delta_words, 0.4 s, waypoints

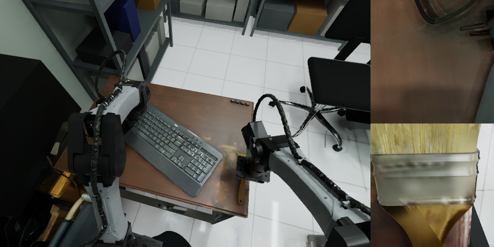R 211 664 169, 1 100 -1, 97 -1 -24, 38. L -268 648 331, -63 77 -13, 30 39 87, 93. Camera 705, 0 87 50, 100 0 0

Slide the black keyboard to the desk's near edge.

R left 1 down 28 away 1 cw 1 close 4 L right 26 up 43 away 34 tipaway 3 cw 5 close 1
